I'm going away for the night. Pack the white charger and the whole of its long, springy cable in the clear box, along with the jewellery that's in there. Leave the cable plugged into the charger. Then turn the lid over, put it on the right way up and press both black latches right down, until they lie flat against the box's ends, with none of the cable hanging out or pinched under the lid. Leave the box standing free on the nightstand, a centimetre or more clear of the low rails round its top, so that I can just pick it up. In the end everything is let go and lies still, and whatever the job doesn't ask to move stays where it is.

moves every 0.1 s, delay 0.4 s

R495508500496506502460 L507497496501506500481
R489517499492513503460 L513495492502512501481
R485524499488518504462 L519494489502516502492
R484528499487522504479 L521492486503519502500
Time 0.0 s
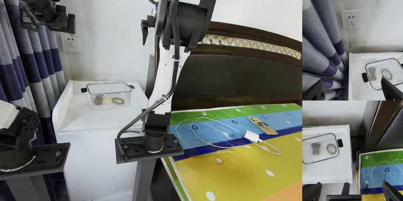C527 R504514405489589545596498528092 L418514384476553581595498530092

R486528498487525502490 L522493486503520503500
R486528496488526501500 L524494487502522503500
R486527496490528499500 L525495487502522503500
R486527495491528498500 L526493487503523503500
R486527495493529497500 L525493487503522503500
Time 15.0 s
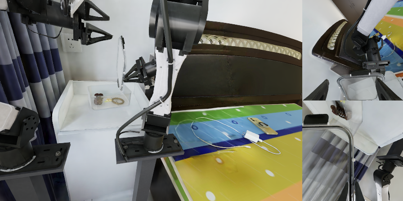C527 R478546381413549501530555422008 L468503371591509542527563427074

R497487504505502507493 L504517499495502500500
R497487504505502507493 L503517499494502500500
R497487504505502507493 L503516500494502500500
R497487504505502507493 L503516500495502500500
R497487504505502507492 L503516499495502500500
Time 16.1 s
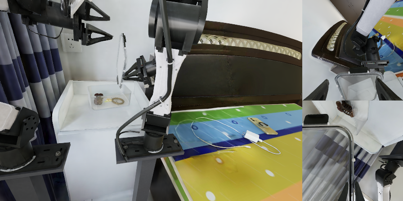C527 R478544382411545503527559424008 L468503371591508541526564428074

R500496501 L503515499495501500500
R500496501 L503515499495501500500
R500496501 L503516500494501500500
R500496501 L503517501494501500500
R500496501 L503517501494501500500
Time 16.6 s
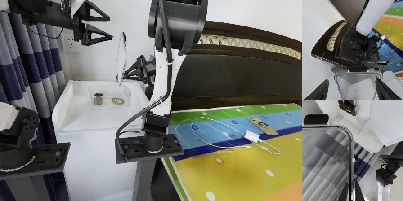C527 R478543382410544504526560425008 L468503371591508540526564428074

R500497502 L503517500494501500500
R500497502 L503517500494501500500
R500497502 L503517500494501500500
R500498502 L503517501494501500500
R500498502 L503517501494501500500
R500498502 L511518504494501500500
R500498502 L520519507494501500500
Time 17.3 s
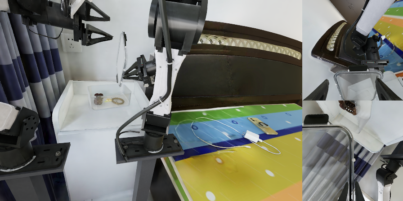C527 R478543382410543504525561425008 L468503371591508540526564428074

R500498501 L523521510492500501500
R500498501 L519524514490498501500
R500498501 L515523515491497501500
R500498501 L509520511493496501500
R500498501 L508519508493497501500
R500498501 L508518506494498501500
R500498501 L510519507493498501500
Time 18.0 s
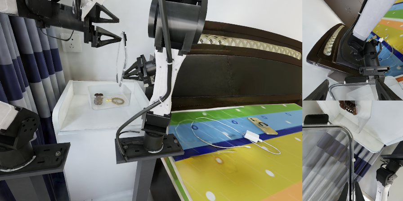C527 R478543382410543504525561425008 L476505373593508536523564427074

L510520507493498501500
L510519507493498501500
L509519507493498501500
L506519506493498501500
L504518504494498501500
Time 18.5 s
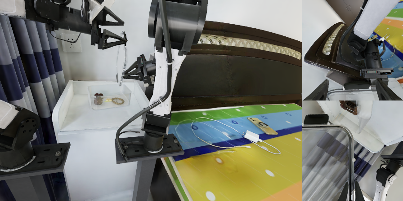C527 R478542382410543504525561425008 L479505375592508537524564427074

L503517503494499501500
L503518502494499501500
L503518502494499501500
L503518501494500501500
L502518501494500501500
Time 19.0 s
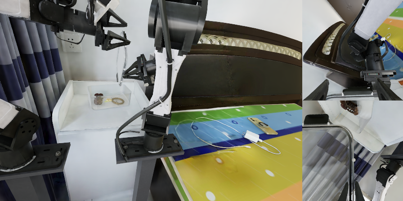C527 R478542382410543504525561425008 L481506376592508538525563427074

L503518501494500502500
L502519501494499502500
L502518502494499502500
L502518501494500501500
L503518501494500501500
L503519501494500502500
L502519501494499502500
L502518501494499502500
L502518501494500501500
L503518501494500501500
L503518501494500502500
L502519501494499502500
L502518501494500502500
L502518501494500501500
L503518501494500501500
L502519501494499502500
L502519502494499502500
L502518501494500502500
L503522501493500502495
L503524501492500502495
L503526502491500502500
L504529501490500502500
L504530501490499502500
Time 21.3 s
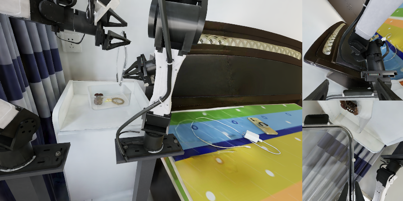C527 R478542382410543504525561425008 L481505377592508538525564427071

L504529501490499502500
L503525501491499502500
L503522501492500502500
L502521501493500502500
L502521501493500502500
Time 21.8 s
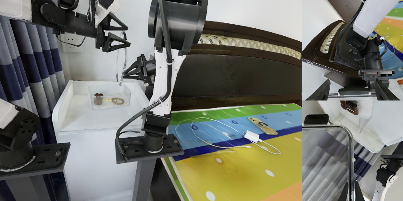C527 R478542382410543504525561425008 L482508377592510538524561425069

L502521500493499502500
L502520501493499502500
L502521501493499502500
L502520500493500502500
L502520500493500502500
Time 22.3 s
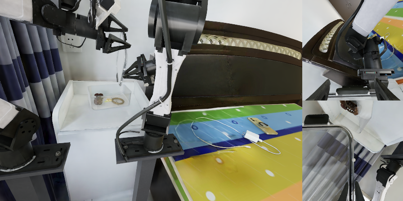C527 R478542382410543504525561425008 L482509377592510538524561424069

L502520500493500502500
L502520501493499502500
L502520501494499502500
L502517500495500501500
L502515500495500501500
L502515500495500501500
L502514500495500501500
L502514500495500501500
L502514500495499501500
L502514501495499501500
L501514501495499501500
L501514500495500501500
L501514500495500501500
L501514500495500501500
L501514501495499501500
L501514501495499501500
L501514501496499501500
L501513500496500501500
L501513500496500501500
L501513500496500501500
L501513501496500501460
L501513501496499501460
L501513500495500501480
L502514499495500501483
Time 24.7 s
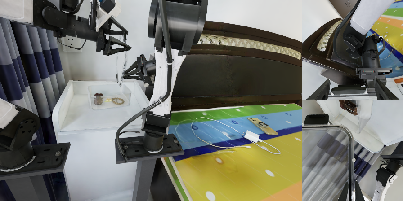C527 R478542382410543504525561425008 L482511377592512538524559423069

L502514499495500501483
L502514499495500501483
L502514499495501501490
L502514499495501501490
L502514499495501501490
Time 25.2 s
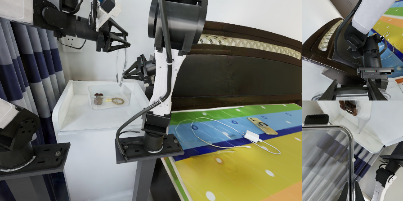C527 R478542382410544504526561425008 L482510377591511539525560424045

L502514499495500501490
L502514499495500501490
L502513499495500501490
L502513499495501501490
L502513499495501501490
R499499501500501501534 L502513499495501501490
R499499501500501501534 L502513499495501501490
R500500500499501500521 L502510499496501501490
R502503499 L501500498
R502504499 L501500498
R501504499 L501500498
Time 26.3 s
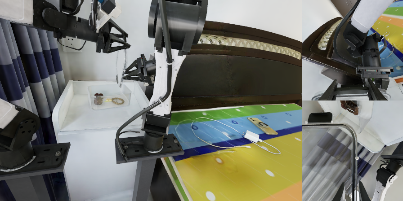C527 R478542382409542505525562425030 L482513378591513539525558423045

R507501498500499497505 L491493493
R514499498501498497505 L481486489
R513503500508492494500 L475480487499498499490
R508510503516485491500 L476474486499496498490
R505516501520481488500 L479473486497493497490
R504522496518479485500 L478467491499489497490
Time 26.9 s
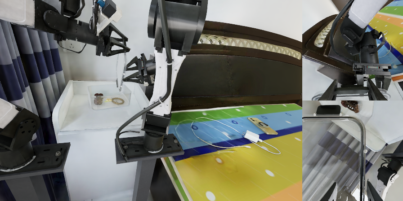C527 R478541381409541504523560423045 L480515377591516539525555420045

R503527492516477483500 L476465495499485498490
R505530492516477481500 L474466499499482498490
R506531493515477481500 L473467500499481499490
R507530493515476481500 L472468500498480499490
R508530494515476481500 L472468500498480499490
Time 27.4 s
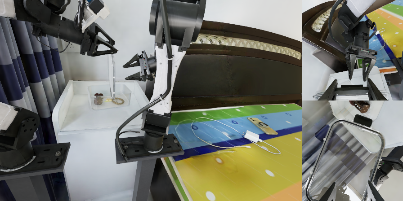C527 R478540382410544499537574443046 L470517372585526546535538414045

R509530495516476482500 L472468499499479500490
R510530496516476482500 L472469498498479500490
R510529496516475482500 L472469497498479500490
R510529497516475482500 L472469496498479500490
R511528498516475482500 L472469494498479500490
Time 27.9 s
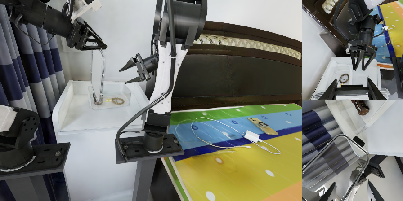C527 R476545381417555488556578473046 L461516370572536559554523419045

R512528499516475482500 L472471494498479500490
R512528500516475483500 L472471493498479501490
R512527501515475483500 L472472492498479501490
R513527502515475483500 L472472491498479501490
R513526504516475483500 L472474491497478501490
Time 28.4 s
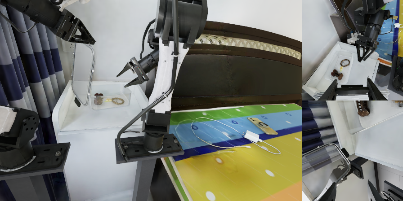C527 R475549381427566481566575507046 L452514366556548567572511432045

R513525504516475483500 L472476491496478501490
R513524505516475483500 L472476491496478501490
R513524505516474484500 L473477491496479501490
R513524507515474484500 L473477491496478501490
R513523507515474484500 L473478491496479501490
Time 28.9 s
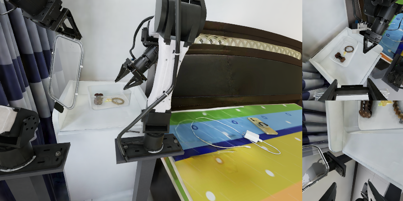C527 R475553381437574477565566537046 L444512360540560569585503448045

R513523509516474484500 L479479496501484501490
R513522509516474484500 L486480501505490502490
R512521510516474484500 L492482501507495502490
R512520511516475484500 L494482501507497502490
R512519512516475484500 L495483501507498501490
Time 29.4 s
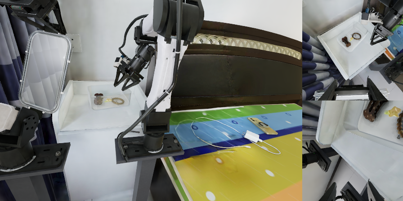C527 R473558383450583476551550570046 L435511355522573565596496472045

R512519513515474483500 L496483500507498501490
R511518513515474483500 L497483500507499501490
R511518514516474484500 L498483500507499501490
R511517515516474484500 L498482500507499501490
R510516515516475484500 L497483500507499501490
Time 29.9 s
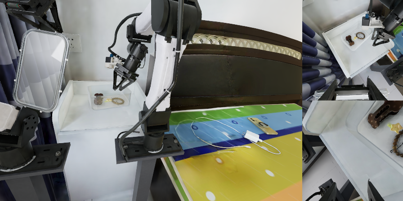C527 R472561385462590479529533590046 L433510355519573566597497476045

R509515516516475483500 L497483500507499502490
R509514516516475483500 L497482500507500502490
R508514518516475483500 L497483500507499502490
R508513518516475483500 L497482501507499502490
R508512518515476483500 L497482501507499502490
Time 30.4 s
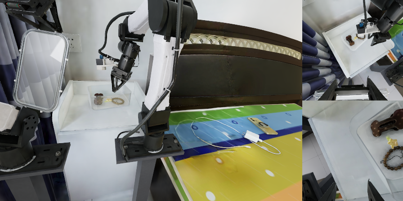C527 R469563387472595485503517599046 L433510355519573566597497476045

R509511517514479484500 L497482501507499501490
R509510516513482484500 L497482501507500501490
R509510516512483485500 L497482501507500501490
R508509516513484485500 L498482501507500502490
R509509517513484485500 L500482501507501502490
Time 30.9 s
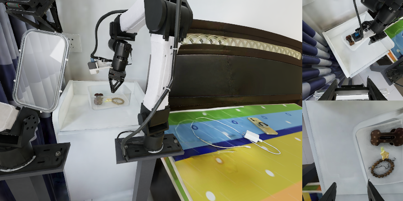C527 R466565391482598493473502596046 L434510355519573566597497476045

R510509515511488486500 L498482501508500502490
R513508514509493487500 L497482501508500501490
R514508512507497488500 L497482501507500501490
R513507511506499489500 L498482500507500502490
R513507511506499489500 L500482500507501502490
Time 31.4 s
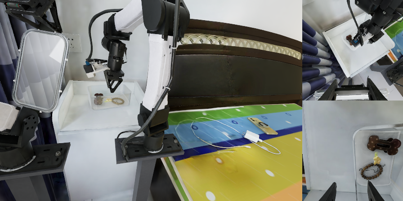C527 R464565393487599500453494588046 L433510355518573566597497477045

R513507510506499489500 L499482501508500502490
R513508510506500489500 L498482501508500501490
R513508510505500489500 L497482501508499501490
R513508510505500489500 L497482501508500501490
R513508510505500489500 L497482501507500502490
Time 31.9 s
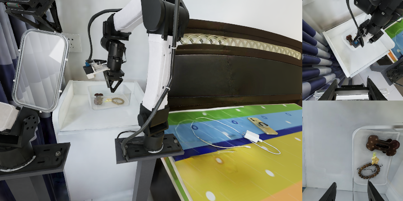C527 R464565394488599501449493586046 L433510355519573565597497476045

R513508510505500490500 L498482501508500502490
R513507510506500490500 L499482501508501502490
R513507509505500490500 L498483501507500502490
R513507509505500489500 L498483501508500502490
R513507509505500489500 L497482501508500502490
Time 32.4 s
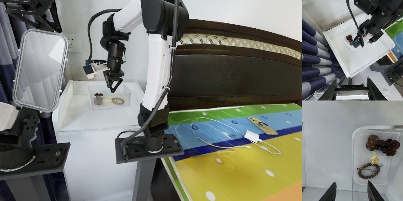C527 R464566394489599501449493586046 L433510355518573566597496477045

R513507509505501489500 L497482501507500501490
R514508509505501489500 L497483501508500501490
R514508509505501489500 L498482501508500502490
R514508509505501489500 L500483500507501502490
R514508509505501489500 L499483500508501502490
R514508509505501489500 L498482501508500502490
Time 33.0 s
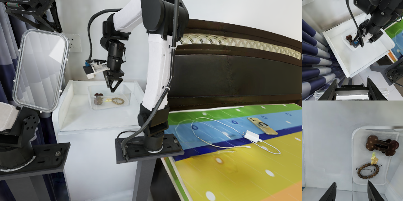C527 R464565394488599502449493585046 L433510355518573566597496477045

R513507508505501490500 L497482501508500501490
R511504507505501492500 L497483501508500501490
R509503506504501494500 L498483501508500502490
R508503505503501495500 L500483500507501502490
R507502504503501495500 L498483500507500502490
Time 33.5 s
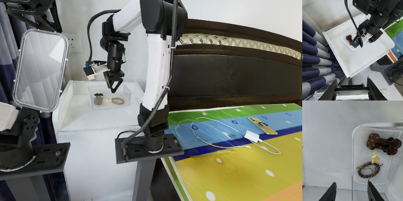C527 R464566395492600502448494585046 L433510355518573565597497477045

R507502504503501496500 L497482501508500501490
R507502504503501496500 L497482501508500501490
R507503504503501496500 L498482501508500502490
R507502504503501496500 L500483500508501502490
R508503504502501496500 L499483500507500502490
